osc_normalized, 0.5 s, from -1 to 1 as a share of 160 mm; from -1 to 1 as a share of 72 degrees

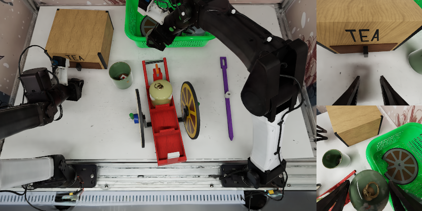R 454 9 155, 26 54 -80, 89 -46 -2, 80. L 332 313 43, 72 -13 -68, -14 -99 4, 41. Camera -1 0 700, 34 0 -94, 0 -100 0

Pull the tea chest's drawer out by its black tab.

[-0.006, 0.006, 0.001, 0.002, 0.000, 0.004, -0.57, -0.007, -0.009, -0.006, 0.006, 0.001, -0.009, 0.07]
